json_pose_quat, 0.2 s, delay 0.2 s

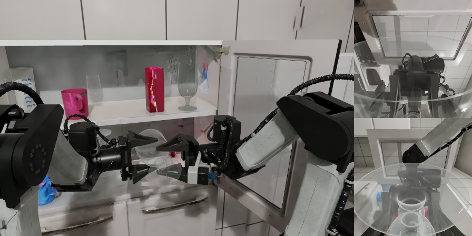R 261 -8 243, -1 100 0, 0 0 100, 61. L 308 4 240, 4 -100 -1, 1 -1 100, 75. Camera -268 93 528, 92 -25 -31, -26 -97 0
{"right": {"position": [0.261, -0.008, 0.243], "rotation": [0.005, 0.005, -0.706, -0.708], "gripper": 0.061}, "left": {"position": [0.308, 0.004, 0.240], "rotation": [0.704, 0.710, 0.017, 0.012], "gripper": 0.075}}

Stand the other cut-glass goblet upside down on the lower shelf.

{"right": {"position": [0.255, -0.009, 0.238], "rotation": [0.010, 0.011, -0.706, -0.708], "gripper": 0.060}, "left": {"gripper": 0.034}}
